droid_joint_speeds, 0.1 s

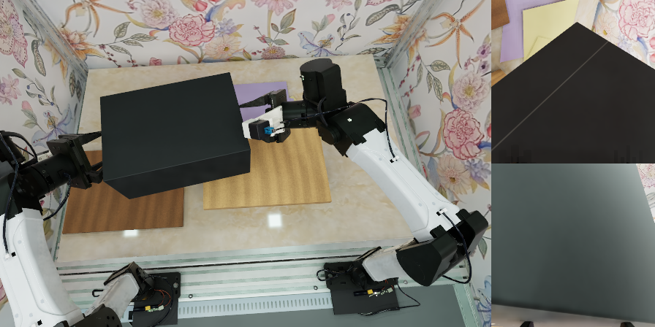R joints 27 94 91 -32 -42 -73, 346 0 307, 23 88 -42, 73 13 67, 51. L joints 27 70 77 -62 48 -72, 297 319 295, 68 -49 -54, 67 12 73, 59. Camera 18 22 857, 37 -2 -93, -6 -100 0

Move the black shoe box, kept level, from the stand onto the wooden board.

[0.30, 0.61, 0.74, -0.10, 0.05, 0.02, 0.45, 0.70, 0.05, 0.17, -0.51, 0.02, 0.47, 0.36]
